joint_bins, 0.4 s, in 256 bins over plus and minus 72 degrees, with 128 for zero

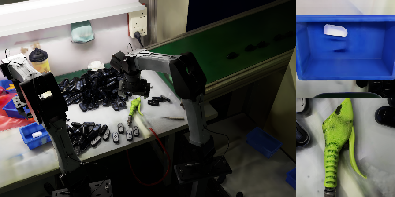R joints 34 107 90 -62 13 51, 352 -41 118, 28 -9 -95, -32 -95 -1, 85. L joints 25 103 94 -78 1 5, 310 374 150, 4 0 -100, 35 -94 1, 56. Camera -576 127 935, 73 -18 -66, -24 -97 0

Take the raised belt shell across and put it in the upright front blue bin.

128 129 125 132 128 128 236 128 128 123 134 128 128 144
